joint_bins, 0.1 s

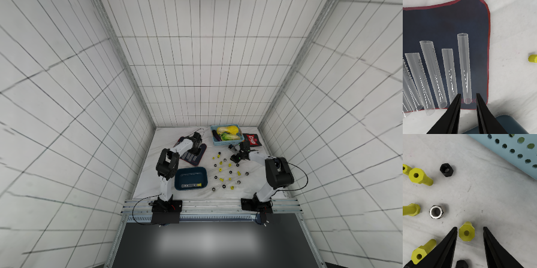R joints 14 98 52 -19 -14 -28, 359 -206 26, 37 31 -88, 64 -76 0, 44. L joints -26 115 86 -50 2 1, 379 115 60, 17 -12 -98, -46 -89 3, 24. Camera -126 69 923, 64 0 -76, -1 -100 0

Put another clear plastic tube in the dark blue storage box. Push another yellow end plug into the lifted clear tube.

128 128 128 128 128 128 120 128 129 128 130 127 126 65
